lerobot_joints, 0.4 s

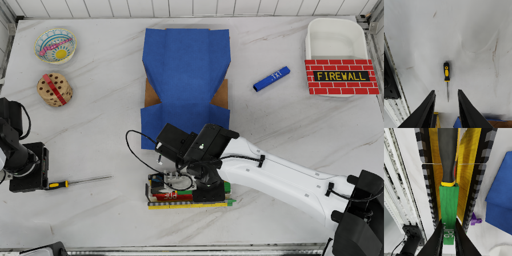R joints 58 104 83 -71 0 -34, 174 -28 100, -1 -2 -100, 100 4 -1, 19. L joints 14 77 54 -66 0 -84, 205 354 84, 0 0 -100, 99 14 0, 41. Camera -7 6 846, 40 0 -91, -1 -100 0
{"right_j1.pos": 58.0, "right_j2.pos": 103.5, "right_j3.pos": 83.5, "right_j4.pos": -71.5, "right_j5.pos": 0.2, "right_j6.pos": -34.2, "right_grip.pos": 21, "left_j1.pos": 14.2, "left_j2.pos": 77.0, "left_j3.pos": 53.6, "left_j4.pos": -66.1, "left_j5.pos": 0.3, "left_j6.pos": -84.2, "left_grip.pos": 44}

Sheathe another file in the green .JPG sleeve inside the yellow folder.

{"right_j1.pos": 58.0, "right_j2.pos": 103.6, "right_j3.pos": 80.9, "right_j4.pos": -68.0, "right_j5.pos": 0.7, "right_j6.pos": -34.2, "right_grip.pos": 0, "left_j1.pos": 14.2, "left_j2.pos": 77.0, "left_j3.pos": 53.6, "left_j4.pos": -66.1, "left_j5.pos": 0.3, "left_j6.pos": -84.2, "left_grip.pos": 45}
